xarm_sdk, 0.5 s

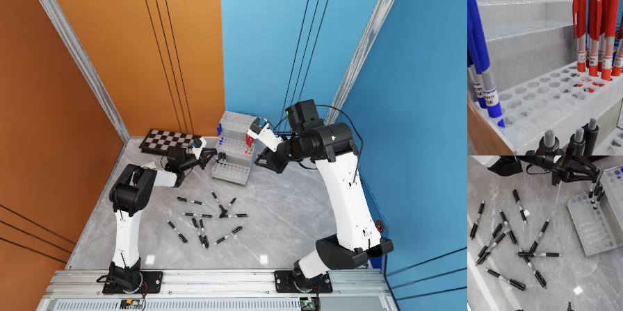R 264 -138 397, 36 56 -74, 83 -56 -3, 27. L 509 35 159, 52 -85 -2, -85 -52 -5, 14. Camera -126 -55 878, 65 0 -76, 0 -100 0
right.set_servo_cartesian([263.8, -138.3, 397.1, -178.0, -42.0, 54.4])
right.set_gripper_position(236)
left.set_servo_cartesian([508.7, 34.7, 159.0, -110.0, -87.2, -128.6])
left.set_gripper_position(122)

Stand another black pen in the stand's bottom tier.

right.set_servo_cartesian([263.8, -138.4, 397.1, -178.1, -42.1, 54.4])
right.set_gripper_position(246)
left.set_servo_cartesian([515.9, 29.3, 137.1, -172.3, -84.5, -66.5])
left.set_gripper_position(0)
